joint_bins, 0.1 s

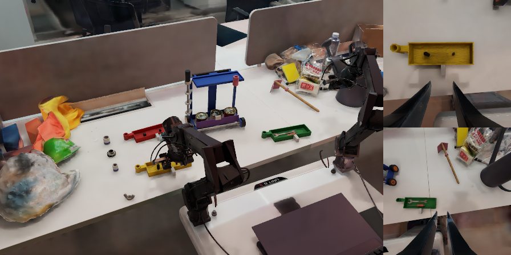R joints -32 52 64 -68 -16 -21, 214 -380 225, 56 -6 -82, -12 -99 0, 17. L joints 2 49 30 -43 2 5, 207 305 68, 42 -3 -91, -5 -100 0, 40. Camera -663 619 930, 73 -32 -60, -40 -92 0

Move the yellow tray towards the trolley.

128 128 128 128 128 128 47 128 131 126 134 128 128 113
